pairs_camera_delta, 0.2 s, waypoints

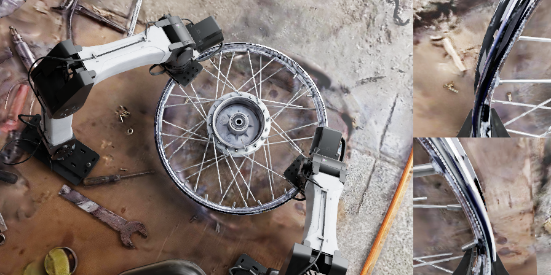R 230 109 1247, -1 17 98, 74 67 -11, 20. L -67 -158 1262, -3 16 99, 72 68 -9, 19. Camera 1288, 0 -16 -99

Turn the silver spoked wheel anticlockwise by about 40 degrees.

R: position x=+1 y=+1 z=-2 rotation rx=-0.4 ry=+0.2 rz=-0.9 grip=-5 | L: position x=+2 y=+0 z=-2 rotation rx=+0.2 ry=+0.2 rz=+0.0 grip=-5
